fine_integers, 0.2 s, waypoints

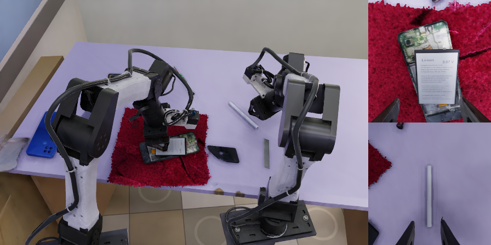R 330 -277 73, 48 27 -83, 47 -88 -2, 31. L 294 -3 50, 0 -22 -98, -98 17 -4, 73. Camera -392 58 997, 60 -11 -79, -17 -99 0
33028,-27698,7316,-27863,-6840,-8356,3054,29355,-314,5037,19160,-22885,2536,7312

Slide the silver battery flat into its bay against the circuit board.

33123,-27651,7409,-27914,-6907,-8369,2982,28358,261,3190,19320,-22578,2121,7368
